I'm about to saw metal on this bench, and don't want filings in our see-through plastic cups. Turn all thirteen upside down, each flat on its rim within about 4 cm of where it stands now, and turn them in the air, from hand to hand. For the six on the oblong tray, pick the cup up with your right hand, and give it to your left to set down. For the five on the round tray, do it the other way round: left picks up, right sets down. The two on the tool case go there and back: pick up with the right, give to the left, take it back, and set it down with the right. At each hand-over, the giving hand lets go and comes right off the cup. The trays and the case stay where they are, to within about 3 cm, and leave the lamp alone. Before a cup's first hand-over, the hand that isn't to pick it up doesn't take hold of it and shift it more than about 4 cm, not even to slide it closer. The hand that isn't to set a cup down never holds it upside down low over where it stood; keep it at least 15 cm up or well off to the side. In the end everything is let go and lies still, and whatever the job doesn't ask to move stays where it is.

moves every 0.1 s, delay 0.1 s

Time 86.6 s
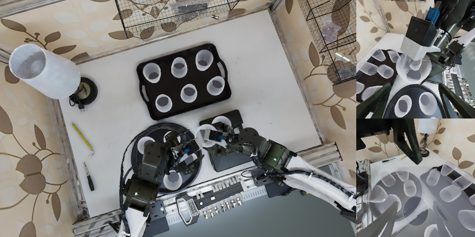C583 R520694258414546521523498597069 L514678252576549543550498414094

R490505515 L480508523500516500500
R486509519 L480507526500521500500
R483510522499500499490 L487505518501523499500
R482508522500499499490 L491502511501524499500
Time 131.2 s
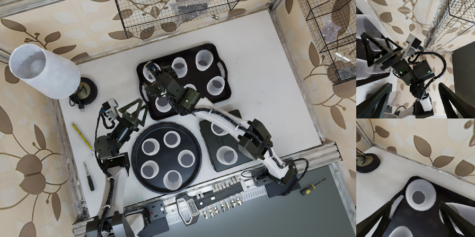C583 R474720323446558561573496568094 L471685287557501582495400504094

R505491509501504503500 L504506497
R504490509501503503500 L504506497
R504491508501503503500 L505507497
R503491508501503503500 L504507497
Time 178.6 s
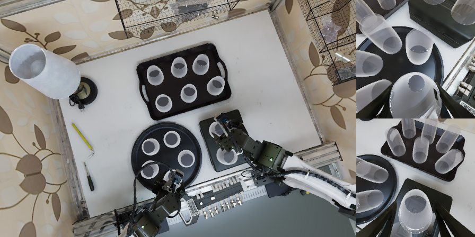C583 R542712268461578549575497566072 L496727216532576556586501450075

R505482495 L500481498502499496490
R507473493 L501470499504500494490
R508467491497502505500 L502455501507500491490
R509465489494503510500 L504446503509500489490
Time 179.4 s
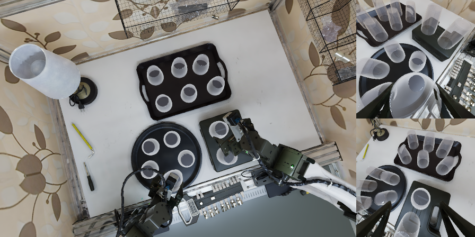C583 R542694263447573544577518561094 L495706219541563565589487457075

R484481478476509536500 L510451511494492462490
R480484478475509539500 L516451515494492458490
R478483479474509541500 L521449521495492454490
R476479480475509543500 L524447526496491452490
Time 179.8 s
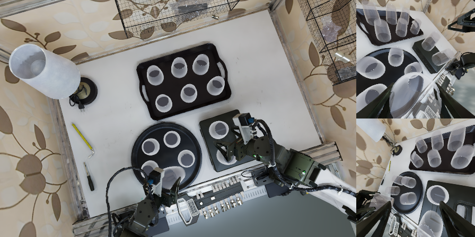C583 R538689257429560537570555545094 L495698224551553568584453474075

R476475482476509544500 L524448530496489451490
R475472482477508544500 L523451532496488450490
R477472485478508543500 L519458533496487451490
R480472487479508542500 L516459534496486451490
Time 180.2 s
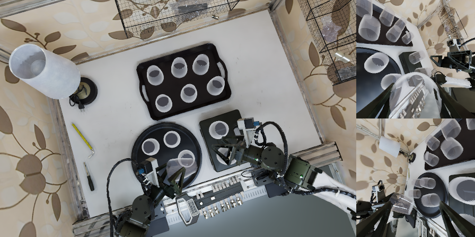C583 R531685250413537533546586523094 L501689233559535572559419491075

R484474490482508539500 L514458532497486453490
R488474494484509536500 L511456531499485454490
R492475497487508531500 L509458525501486460490
R495477500490507527500 L505461522502487464490
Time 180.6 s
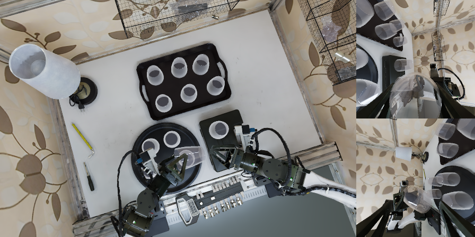C583 R526681246407515534518598506094 L506685243558520579523403507075

R499481502494506520500 L501465514504491475490
R501488503496504513500 L498470508506494483490
R502492502498502508500 L498474503506497490490
R502496501499501505500 L500481500506499494490
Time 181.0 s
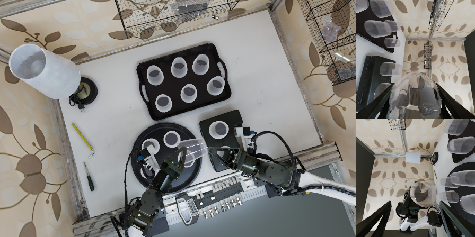C583 R526676246407503538504600500094 L506680247554510584505401509075

L501485499505500496490
R502502499 L501486499505501497490
R501503499 L501489499504501498490
R500502499 L500492499503501499490
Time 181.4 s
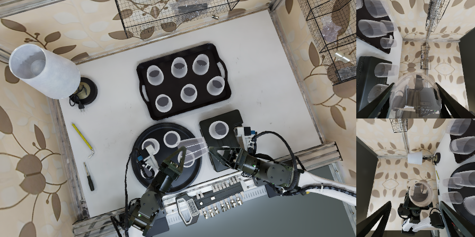C583 R526676246408502538502600499094 L507678247554506584502400506075

L500495499
L500497499
hold
hold
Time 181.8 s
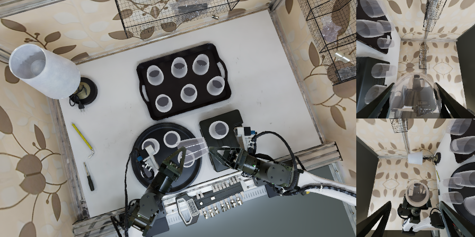C583 R526676246408501538501600499094 L507677247554505584501400505075

hold
R490502503
R479503508
R472502511
R471494513
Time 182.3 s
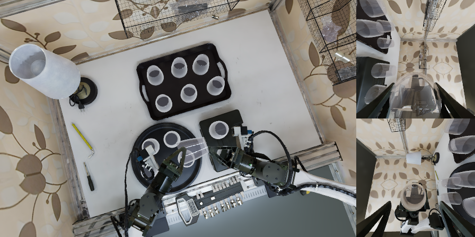C583 R521681248408507538506600498094 L506677247554505584501400505075

R479483510502499505500
R485484509502499504500 L501497499
R491486507502500504500 L501497500
R494486505502500503500 L500497500
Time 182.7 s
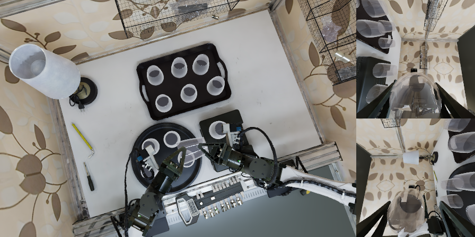C583 R515681250407505537505600498094 L507677247554505584502400505075

R497487504502500503460 L500498500
R498488504502500502460
R498494504501500500460 L499497501
R498499503500500498460 L499496501
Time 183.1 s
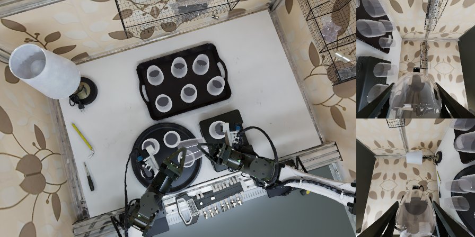C583 R515678250407501537501600499064 L507678247554506584503400506075

R499499503500500499460 L499496501
R499500503500500499460 L500497500
R499501502 L500498500500500499521
R499501502 L501498500500500499521
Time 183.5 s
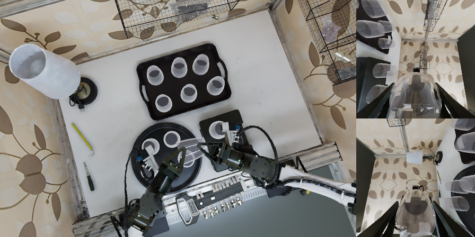C583 R514677250407502537502600500064 L506677247554505584502400505076

R500501501 L501498500500500499519
R501498501 L500502500
R501498501 L500503500
R501498500 L500503500
R501498500 L497503496
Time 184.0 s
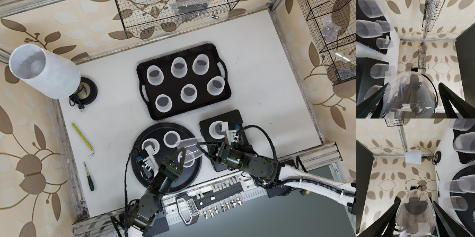C583 R514678250407503537503600499064 L506676247554504584501400504094

R501498500 L494502491
R502497499503499497490 L487502480
R504497499507498494490 L481504472
R503504495512497487490 L474506470497501502500
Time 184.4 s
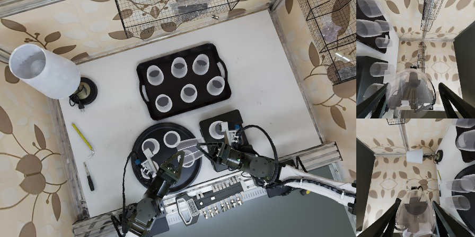C583 R514675249406500535501600501064 L504672241554500584499400501094

R501514491516495481490 L469511475495500503500
R496522483519492476490 L467516483492500505500
R492519475522489475490 L472520486489503506500
R486518467526487475490 L476515488489505505500
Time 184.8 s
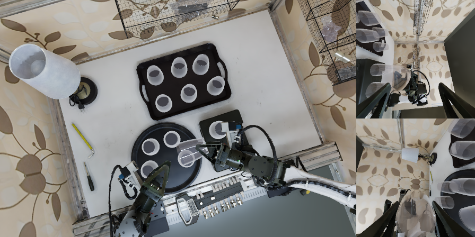C583 R514680248407515532521596516064 L490669235549497587498400497095

R482521462528485474490 L481507487492507503500
R478528462529486471490 L488504488493509502500
R477531464530487470490 L492503490494510501500
R477531465531488470490 L496502492495510501500
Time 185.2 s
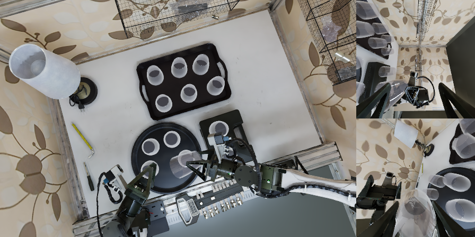C583 R507687234408533522540580545064 L481666233548500588500400500095

R478531467532488471490 L498503495495509501500
R480533471531489471490 L500505497496507500500
R482534474531489471490 L500505498496505500500
R486534478529490473490 L500506499497503500500
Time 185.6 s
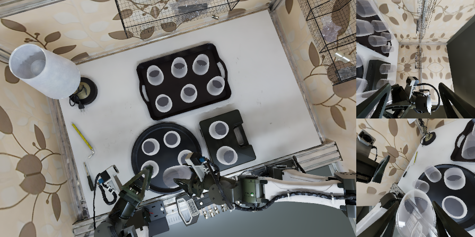C583 R498697223418553521551550570064 L480665232553501585500400501095

R489534480527491475490 L499505500497502500500
R494532486524492478490 L499506501497501500500
R497528489521494481490 L499506502497500500500
R501517495515496488490 L498506503497500500500
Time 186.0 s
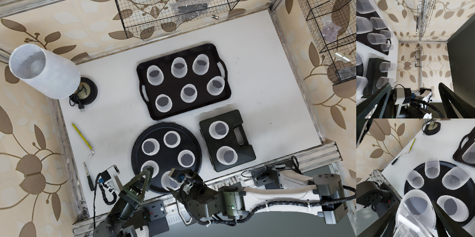C583 R494708216429565527551521584064 L480665231555501584500400501095

R502508498510498493490 L498506503497500500500
R502502500506499497490 L498506502
R501499500504500499490 L499505501
L499502500
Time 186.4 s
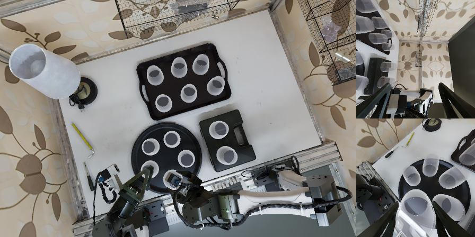C583 R495710216432567530550513586064 L480666232555503584500400503095

hold
R499500498
R499500498
hold
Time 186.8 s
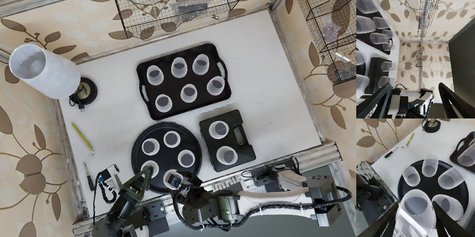C583 R495709216432567531550511586064 L480667232555504584501400504095

hold
hold
hold
R498510499500500497490
R497519498500500495490
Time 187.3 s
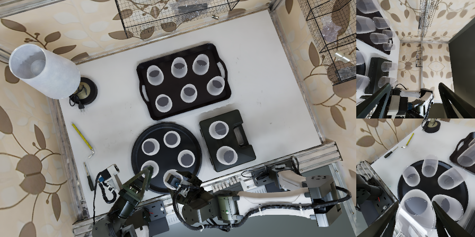C583 R495710216433567532550510586064 L480667232555504584500400504095

R496533498501500491490
R496541498501500488490
R496542498501500488490
R496539498501500489490
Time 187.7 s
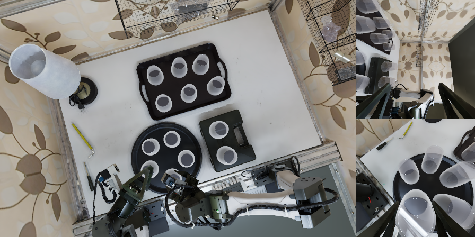C583 R493722216441573533551503586064 L480667232555504584500400504095

R498529498500500492490
R499521499499500494490
R500513499499500496490
R500508499499500497490
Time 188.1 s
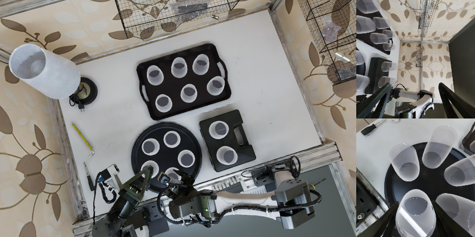C583 R492730216446577534551498586064 L480667232555504584500400504095

R501506499499500498514
R503505499499500498513
R503504500499500498512
R503504500
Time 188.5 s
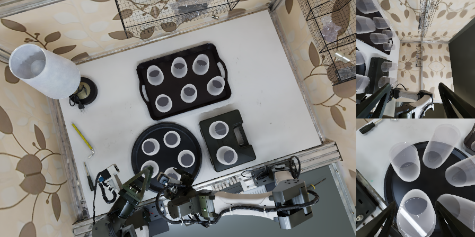C583 R491730215446577534551497586076 L480666232555504584500400504095

R503504499
R504505500
R505498499
R505491498
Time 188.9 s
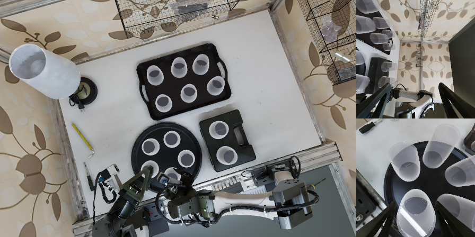C583 R492731216447578534551497586076 L480666232555504584500400504095

R506480496
R507468495
R518456494
R529447494498500503500
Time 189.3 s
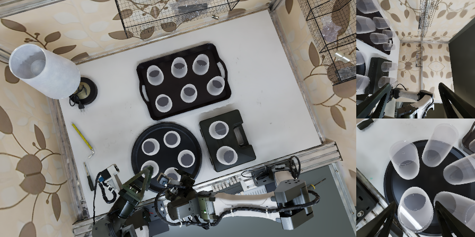C583 R494726214449579534550495586076 L480666232555504584500400504095

R542445498498501503518
R551449502499501501518
R559462507500502498509
R562471511501502496500
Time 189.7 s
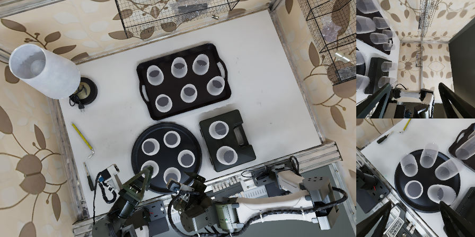C583 R505707213444577531549501587094 L480666232555504584500400504095

R557480512502502496500
R551483512502502496500
R534492509502502497500
R521500507502502497500
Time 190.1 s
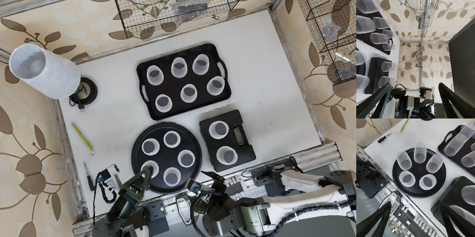C583 R519699215445577531550500587094 L480666232555504584500400504095

R513506505502502497500
R509506504502502497500
R508504504
R505502503
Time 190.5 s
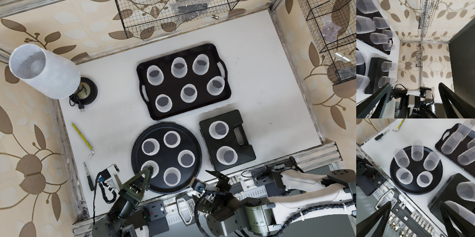C583 R521700216447579533550498586094 L480666232555504584501400504095

R503501502
R501498501
R501497501
R500497500
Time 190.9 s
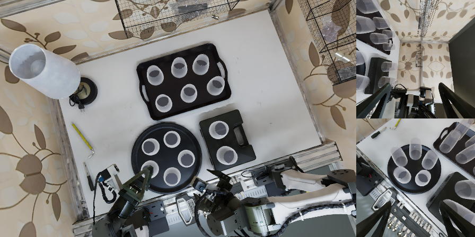C583 R522700216448579534551497586094 L480666232555504584501400504095

hold
hold
hold
hold
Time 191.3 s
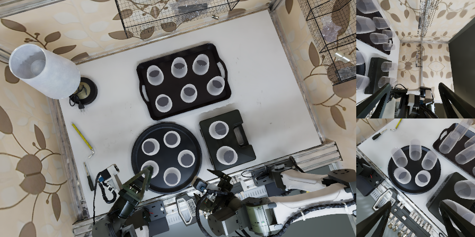C583 R522700216448578534551497586094 L480666232555504584500400504095

hold
hold
hold
hold
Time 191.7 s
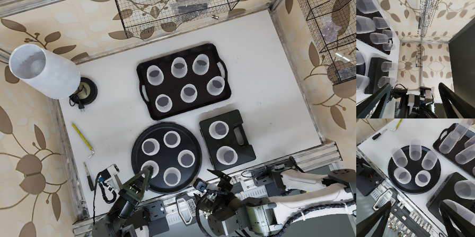C583 R522700216448578534551497586094 L480666232555504584500400504095

hold
hold
hold
hold
